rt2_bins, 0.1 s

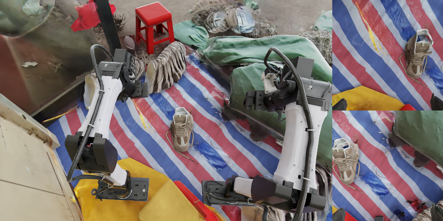R 268 -281 476, 47 -2 -88, -4 -100 1, 92. L 345 194 397, 34 -12 -93, 7 -99 15, 92. Camera -109 38 1011, 53 3 -85, 4 -100 0

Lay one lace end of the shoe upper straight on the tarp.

0 128 128 128 128 128 128 0 132 111 113 124 134 134 0
